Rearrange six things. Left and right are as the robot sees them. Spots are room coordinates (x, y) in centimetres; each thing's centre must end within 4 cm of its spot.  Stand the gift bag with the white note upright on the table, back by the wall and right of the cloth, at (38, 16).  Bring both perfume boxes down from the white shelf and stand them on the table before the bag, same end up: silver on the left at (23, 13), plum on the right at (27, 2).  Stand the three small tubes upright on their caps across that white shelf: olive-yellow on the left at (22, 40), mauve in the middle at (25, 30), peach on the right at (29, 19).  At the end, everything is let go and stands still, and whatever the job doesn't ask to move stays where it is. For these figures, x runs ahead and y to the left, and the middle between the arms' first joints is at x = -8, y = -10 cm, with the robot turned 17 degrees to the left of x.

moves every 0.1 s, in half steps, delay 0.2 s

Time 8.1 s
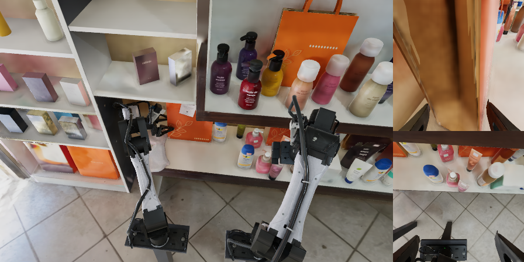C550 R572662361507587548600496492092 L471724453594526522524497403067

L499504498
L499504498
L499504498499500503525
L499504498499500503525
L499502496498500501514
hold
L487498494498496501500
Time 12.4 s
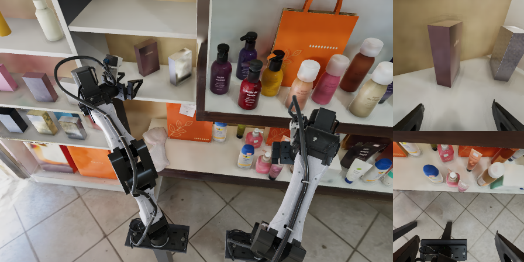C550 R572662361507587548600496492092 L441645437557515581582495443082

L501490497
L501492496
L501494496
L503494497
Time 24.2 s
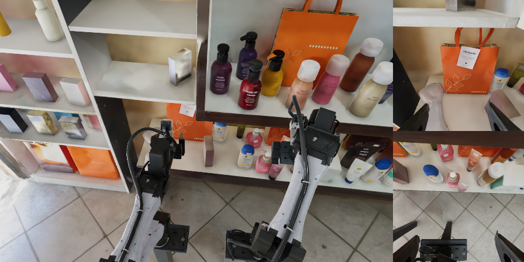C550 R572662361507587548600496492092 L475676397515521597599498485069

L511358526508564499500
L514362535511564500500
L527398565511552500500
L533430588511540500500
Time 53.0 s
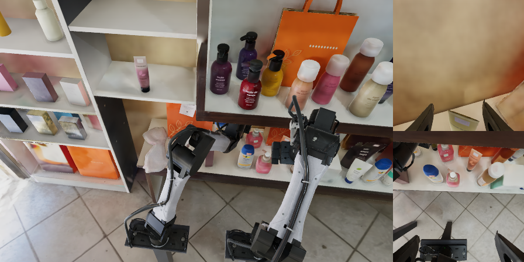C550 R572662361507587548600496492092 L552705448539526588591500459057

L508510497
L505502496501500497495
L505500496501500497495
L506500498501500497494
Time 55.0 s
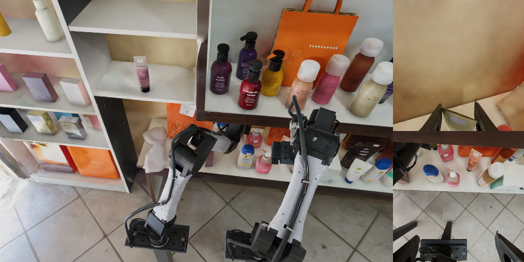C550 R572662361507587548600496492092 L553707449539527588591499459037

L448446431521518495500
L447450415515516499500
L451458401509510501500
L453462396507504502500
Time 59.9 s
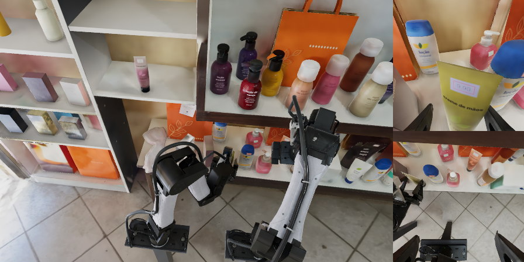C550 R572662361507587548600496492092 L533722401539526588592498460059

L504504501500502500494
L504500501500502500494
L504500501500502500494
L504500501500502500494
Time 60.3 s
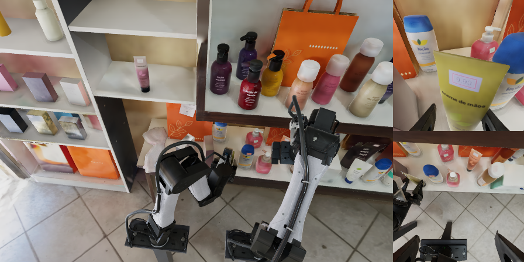C550 R572662361507587548600496492092 L533724401539526588592499460050

L504500501500502500494
L504500501500502500494
L503500501500500500494
L503498501500500500494
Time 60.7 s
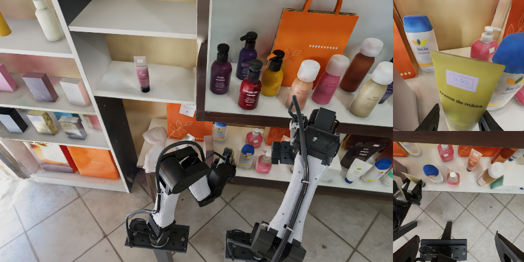C550 R572662361507587548600496492092 L533724401539527588591499460042

L503498501500500500494
L503498501500500500494
L503498501500500500495
L502482499500500500495
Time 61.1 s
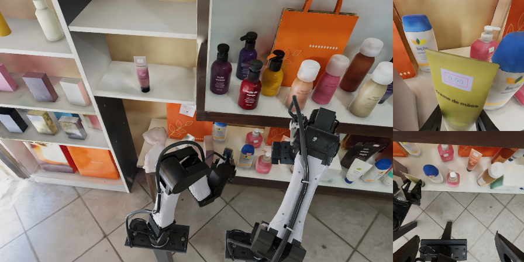C550 R572662361507587548600496492092 L533724401539527588591499459037

L502466499500500500507
L491442480501498497500
L483420464504496494500
L455392450509490488500
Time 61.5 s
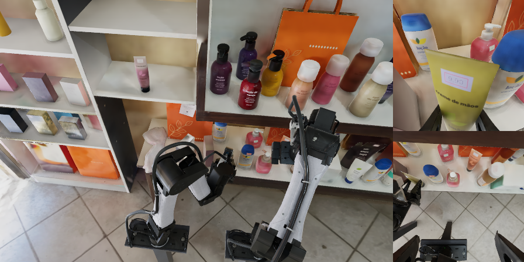C550 R572662361507587548600496492092 L533724400539530587591501459037

L421386445509484488500
L386386459511478488500
L371384475512476487500
L360390494512478487500
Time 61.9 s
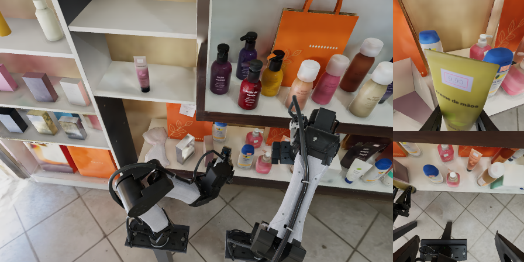C550 R572662361507587548600496492092 L526710391538531587591502460037

L354394506511478490500
L362394516511484494500
L379380523511492494500
L397358532513498493500
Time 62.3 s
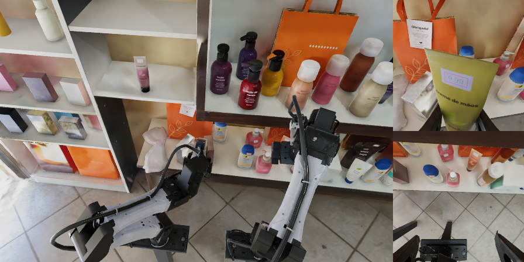C550 R572662361507587548600496492092 L501694390525527593596500474037

L409354536511504494500
L418360537508510497500
L422364538504512501500
L427368538504514501500
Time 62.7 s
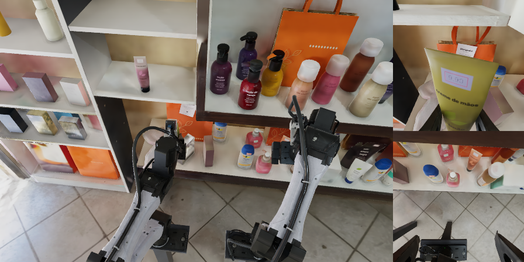C550 R572662361507587548600496492092 L477675396511525596599498489037

L427364538507514502500
L425362539509512501500
L423360540510510503500
L420364549510508505500
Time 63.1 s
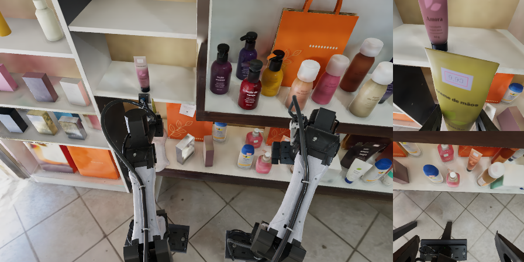C550 R572662361507587548600496492092 L458657404506528596600496495037

L416370557513506506500
L417396578515502507500
L421428595515498505500
L434470603510496503500
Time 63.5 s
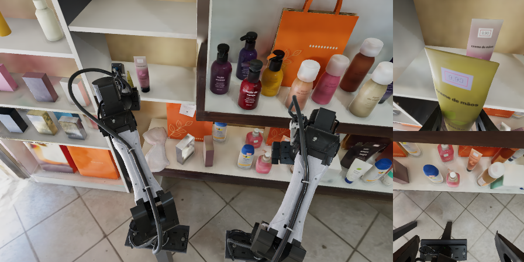C550 R572662361507587548600496492092 L440639416504528596600495497037

L443494603505492502500
L459504578501492504500
L474502558499490504500
L489492529504494505500
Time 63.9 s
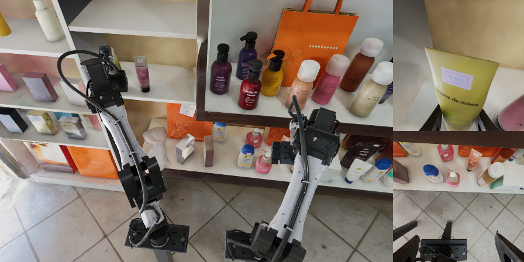C550 R572662361507587548600496492092 L428639434502528596600496499037

L495492510506496504500
L494496500505496502500
L497506499
L499510496
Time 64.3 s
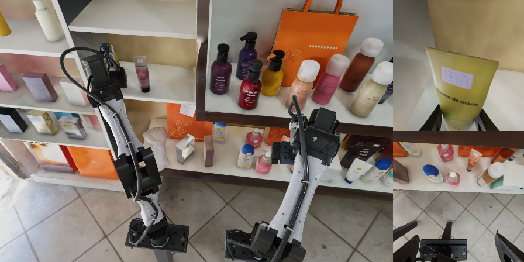C550 R572662361507587548600496492092 L426640440500528596600497501037

L501504496
L502504493
L502504493
L502504493
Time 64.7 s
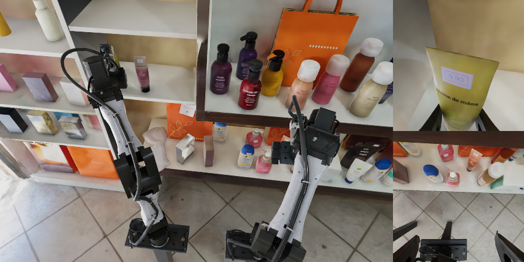C550 R572662361507587548600496492092 L426641441499527596600498501037

L502504493
L502504493
L502502495
L502502495
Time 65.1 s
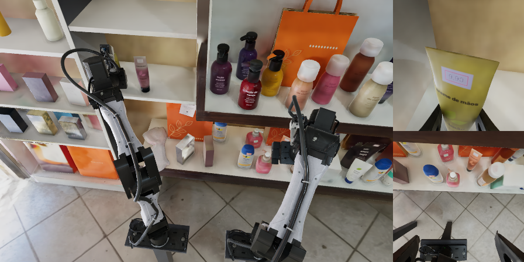C550 R572662361507587548600496492092 L426641441499526596600498501037

L501502497
hold
hold
hold
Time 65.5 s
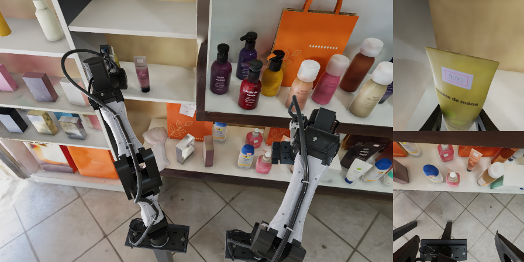C550 R572662361507587548600496492092 L426641440499526597600498502037

L502502499500500500534
L501502497500500500534
L499496498501500502518
L501488497
L500486481
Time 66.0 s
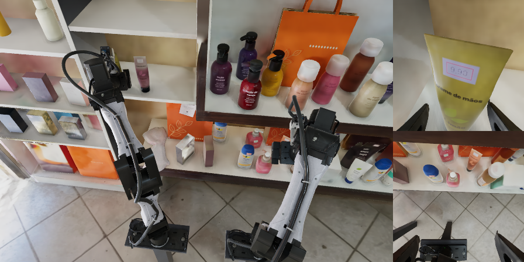C550 R572662361507587548600496492092 L426643440499528596600497502070

L501482466
L507488442505502502500
L511496428505506502500
L530518411509514501500
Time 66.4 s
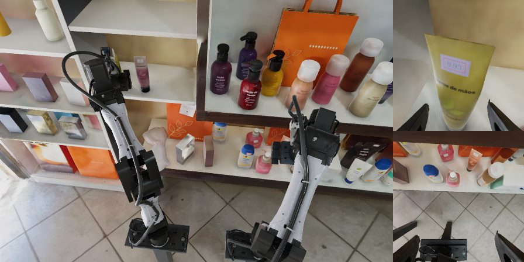C550 R572662361507587548600496492092 L427642437499527596600497502070

L552532401513522502500
L594550406516530503500
L623556415518536502500
L640568434517538500500
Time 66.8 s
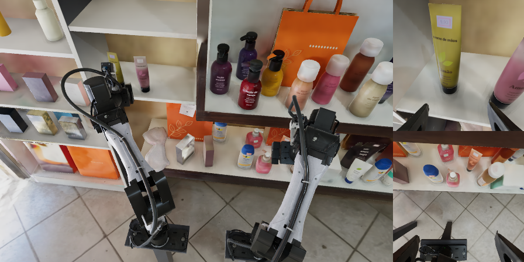C550 R572662361507587548600496492092 L433645421502523597600496498070

L649576448516538497500
L649588459513538493500
L641594461512534492500
L636596465510530492500
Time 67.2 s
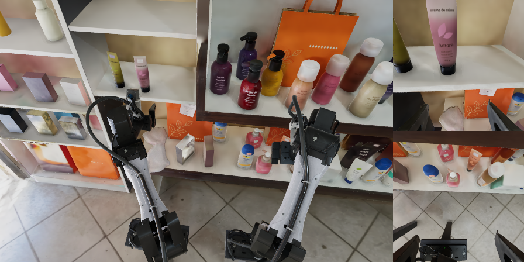C550 R572662361507587548600496492092 L457656409522511597597500478070

L633596468509526490500
L632588473509522490495
L629586476507518489495
L624580480505514490495
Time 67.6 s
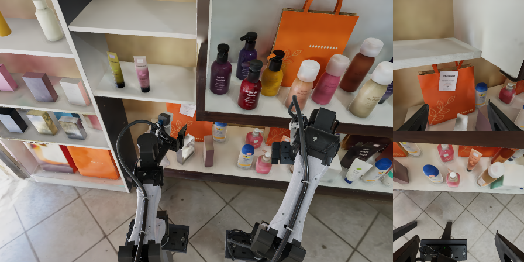C550 R572662361507587548600496492092 L481668402544501590590501456070

L619586488500510494500
L611588497497506497500
L606586501496506499500
L613584507494508502500
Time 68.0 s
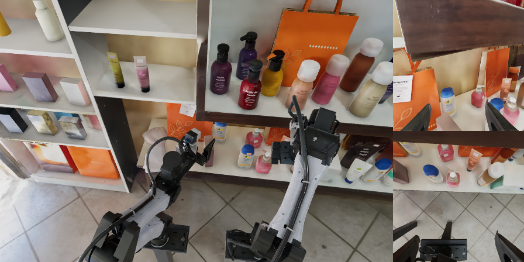C550 R572662361507587548600496492092 L511679395562486577578501438064

L624578510495514504500
L634560527495522504500
L642532544501530502500
L624508558502540499500
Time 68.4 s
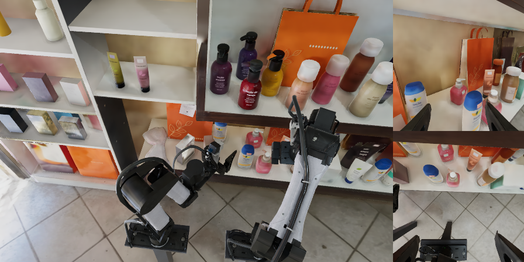C550 R572662361507587548600496492092 L530692394569488571572499430064

L608500562501550502500
L582488565499554503500
L562480569499554503500
L554474557500550500500
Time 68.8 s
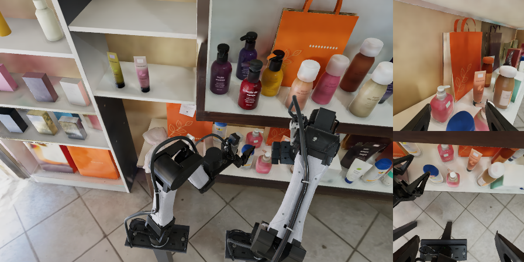C550 R572662361507587548600496492092 L552696405581492558558499419064

L551472550502544499500
L562482531501534502500
L568488525499526504500
L584496511499514504500
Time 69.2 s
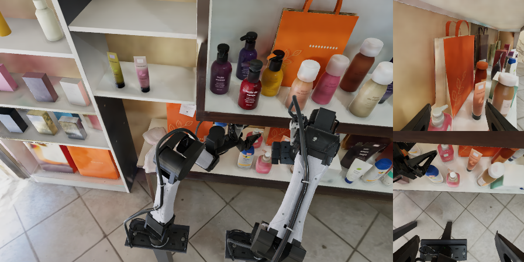C550 R572662361507587548600496492092 L559692416590492542542498409064

L596500502499506504500
L590508492501500504500
L568510502502492506500
L535510515503490503500
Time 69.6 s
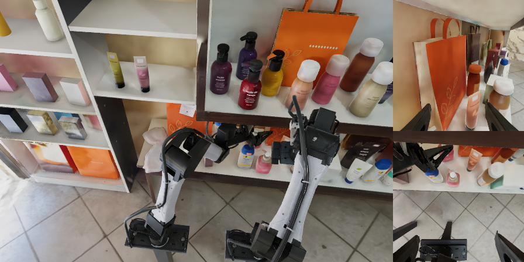C550 R572662361507587548600496492092 L574690417595495532532496405064

L516508522505490502500
L508508523504494501500
L507508519504496501500
L508508516
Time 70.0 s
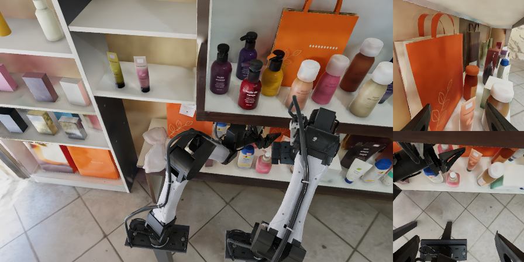C550 R572662361507587548600496492092 L579690416594497534534496406064

L507508514
L506506511
L503500508
L501496504
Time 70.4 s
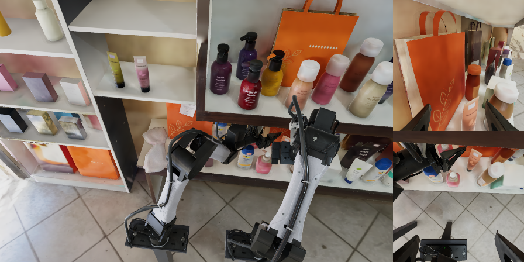C550 R572662361507587548600496492092 L580691417593498535535497407064

L501496502
hold
hold
hold
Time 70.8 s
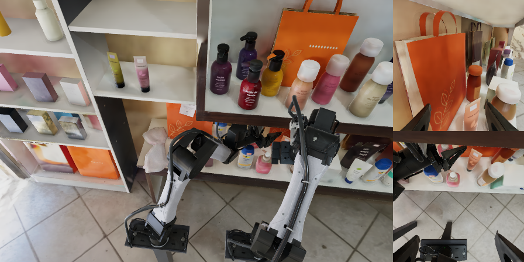C550 R572662361507587548600496492092 L580691418593497536536498407064

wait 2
L515504499499496503500
L532506500499492504500
L557516495496484508500
L573528491493478511500
L575538495492468513500
L565542503493460515500
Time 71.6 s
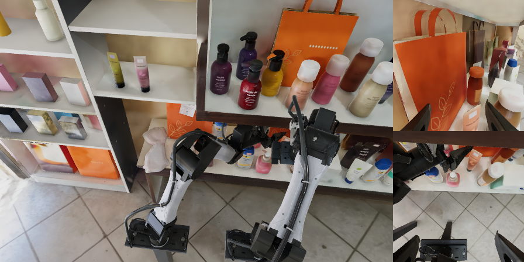C550 R572662361507587548600496492092 L587692418592499539539498408064

L544544516493460515500
L528544524492464513500
L509542526490472514500
L501540521488480515500
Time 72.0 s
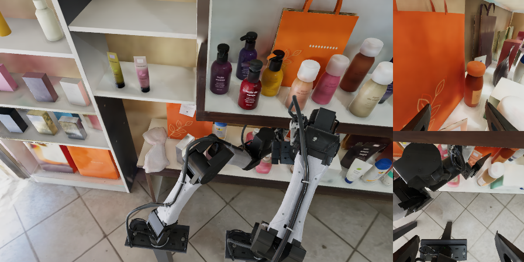C550 R572662361507587548600496492092 L599699415585508552552498415064

L500532511488488513500
L503524501489494510500
L503516497492496507500
L504512494494498502500
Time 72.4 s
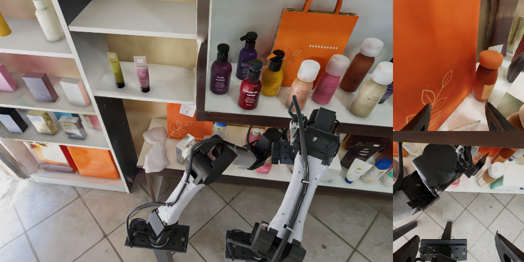C550 R572662361507587548600496492092 L599705419578518560561500420064

L504510494494500502495
L504510494494500502495
L504508494496500499494
L504508494496500499494
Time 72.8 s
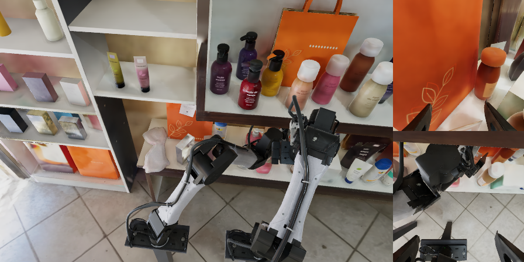C550 R572662361507587548600496492092 L599706419577521560562500421061

L504508494496500499494
L503506497496500501494
L502502499498500501494
L500498500500500500494
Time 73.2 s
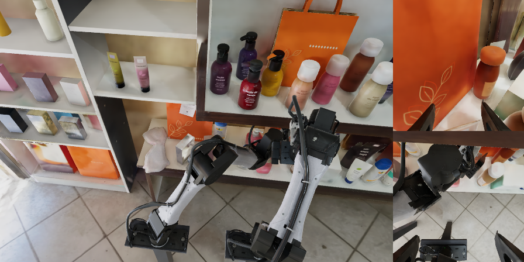C550 R572662361507587548600496492092 L599707419577522560562499421053

L500500500500500500494
L500500500500500500494
L500500500500500500494
L500500500500500500494
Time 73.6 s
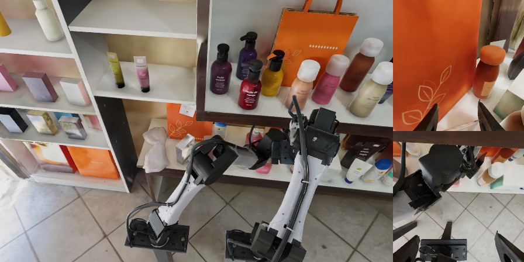C550 R572662361507587548600496492092 L599707419577522560562499421045

L500500500500500500494
L500500500500500500495
L500486500503500497495
L500472500506500492507
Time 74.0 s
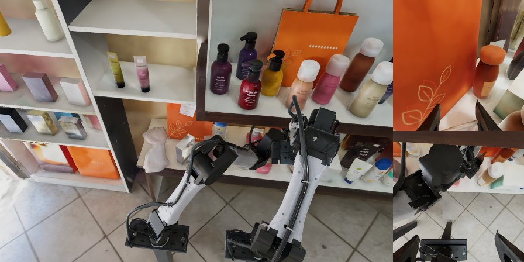C550 R572662361507587548600496492092 L599707419577522560562499421041

L487456498510510486500
L475442496515518482500
L451446487515532482500
L430434488516540480500
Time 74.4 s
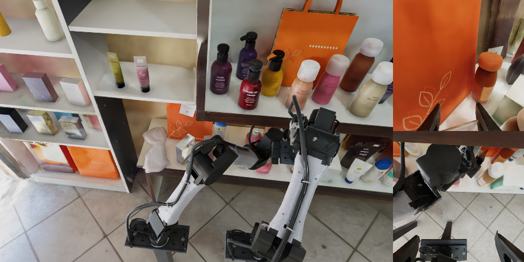C550 R572662361507587548600496492092 L600704418579516559560498420041

L416410489519546474500
L413400482520548472500
L407414471517550477500
L403434464512548481500
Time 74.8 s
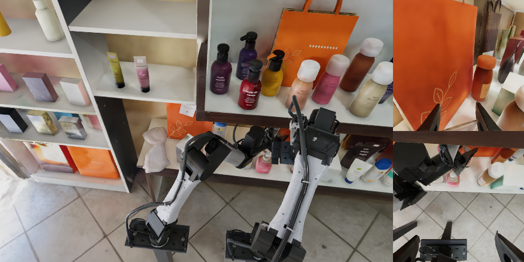C550 R572662361507587548600496492092 L590700421588504548548496412041

L394452463509542488500
L388460463506536492500
L389466467503524497500
L393472472504514501500
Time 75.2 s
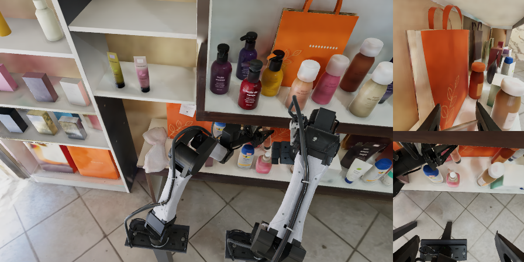C550 R572662361507587548600496492092 L574695421595494532532497405041

L399480484504498505500
L403488496505486507500
L407492501505470509500
L408500503505456509500
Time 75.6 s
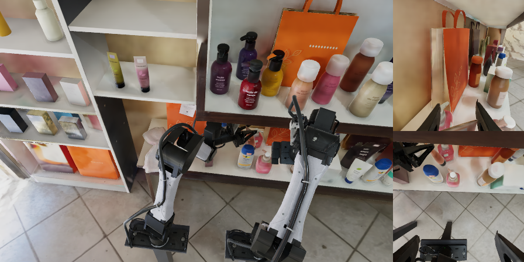C550 R572662361507587548600496492092 L558696421595497530530494405041

L418496490507448508500
L424490482509442507500
L434482470508442506500
L445480458508444506500
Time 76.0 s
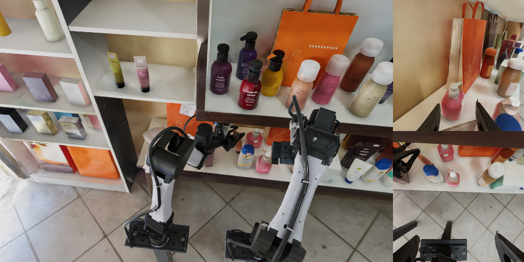C550 R572662361507587548600496492092 L545700420588504548548493413041

L452484453505444507500
L453492455501444510500
L456500460496446512500
L458502466492448513500
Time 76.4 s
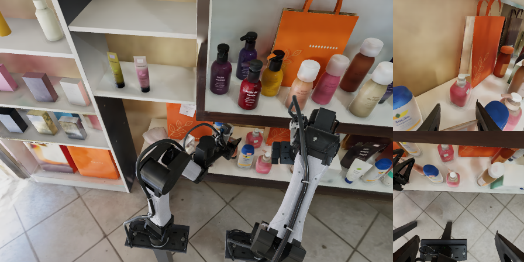C550 R572662361507587548600496492092 L540700411573508568568496427041

L462506475491452510500
L465506478490454508500
L467506490494466502500
L473494501502476495500
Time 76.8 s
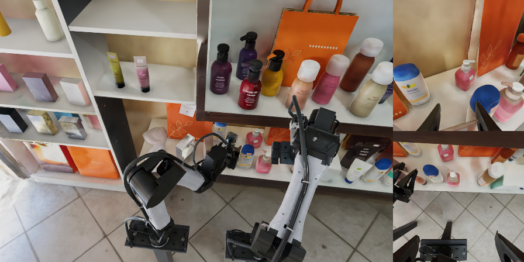C550 R572662361507587548600496492092 L539703404559519579580499440041

L477490508506484492500
L484500501504492494500
L489512498
L487514494
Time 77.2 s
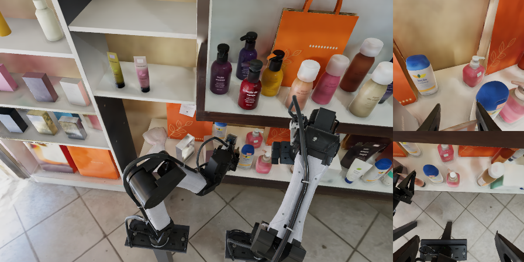C550 R572662361507587548600496492092 L536705404547522585588499452041

L487512494
L487508492
L487508494
L487508494
